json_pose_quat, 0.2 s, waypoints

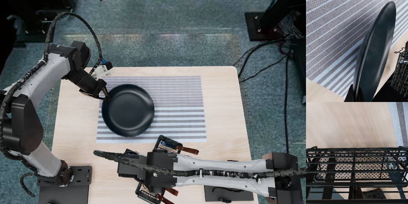R 19 -42 121, -4 -4 -100, 91 -42 -2, 3. L 282 148 97, -28 -53 -80, -36 -71 60, 4. Camera 36 -14 814, 30 -2 -95, -2 -100 1
{"right": {"position": [0.019, -0.042, 0.121], "rotation": [0.005, 0.843, 0.537, -0.027], "gripper": 0.003}, "left": {"position": [0.282, 0.148, 0.097], "rotation": [0.305, 0.922, -0.223, -0.079], "gripper": 0.004}}

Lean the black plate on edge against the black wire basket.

{"right": {"position": [0.056, -0.041, 0.144], "rotation": [-0.012, 0.899, 0.438, -0.011], "gripper": 0.000}, "left": {"position": [0.263, 0.166, 0.145], "rotation": [0.233, 0.928, -0.282, -0.076], "gripper": 0.000}}
